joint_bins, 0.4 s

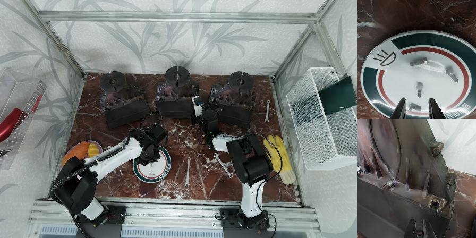R joints 23 121 57 46 -1 -2, 501 -87 84, 86 40 -31, 42 -91 2, 10. L joints -39 102 67 -57 -2 -56, 233 117 52, -2 4 -100, 29 -96 -5, 27. Camera 28 -32 927, 43 2 -90, 3 -100 -1

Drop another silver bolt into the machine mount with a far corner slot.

126 134 133 133 126 128 0 128 129 129 127 128 127 77
